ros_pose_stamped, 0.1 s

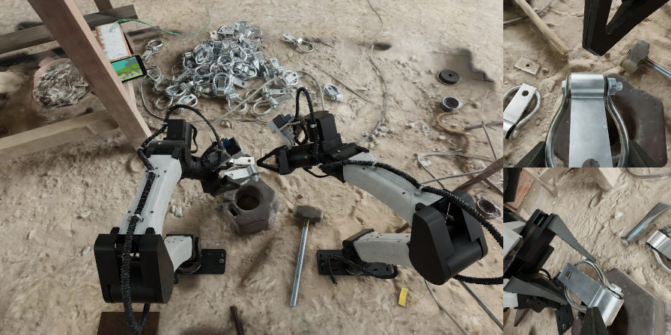R 220 31 183, 9 91 -41, 64 -36 -67, 0. L 197 110 149, 19 -71 -68, -93 -34 10, 65. Camera -179 47 816, 52 1 -86, 1 -100 -1
right_pose: {position: {x: 0.2200, y: 0.0310, z: 0.1828}, orientation: {x: -0.796, y: -0.266, z: -0.220, w: 0.497}}
right_gripper: {position: 0.0000}
left_pose: {position: {x: 0.1970, y: 0.1098, z: 0.1487}, orientation: {x: 0.762, y: -0.508, z: 0.301, w: 0.266}}
left_gripper: {position: 0.0647}

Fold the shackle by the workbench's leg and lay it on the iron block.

right_pose: {position: {x: 0.2148, y: -0.0018, z: 0.2048}, orientation: {x: -0.785, y: -0.287, z: -0.225, w: 0.501}}
right_gripper: {position: 0.0150}
left_pose: {position: {x: 0.2021, y: 0.1068, z: 0.1350}, orientation: {x: 0.743, y: -0.506, z: 0.334, w: 0.283}}
left_gripper: {position: 0.0236}
